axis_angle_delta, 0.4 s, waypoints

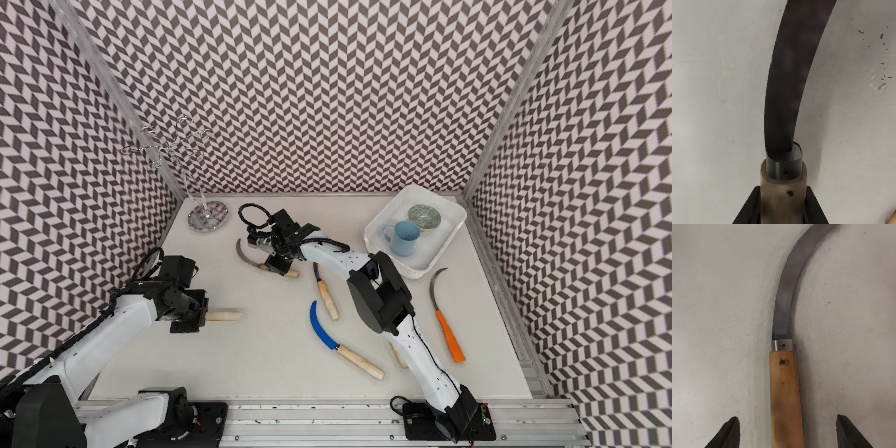R 405 149 56, 17 55 -81, 96 -29 1, 52. L 227 313 70, 20 4 -98, 98 4 20, 23. Camera -42 -58 798, 63 1 -78, 0 -100 -1

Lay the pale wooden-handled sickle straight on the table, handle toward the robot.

right position: 0.3 1.5 -3.5; rotation: -0.70 0.70 0.13 1.9; gripper: 5.2
left position: -1.7 0.6 1.1; rotation: 0.30 -0.01 -0.95 35.2; gripper: 0.0
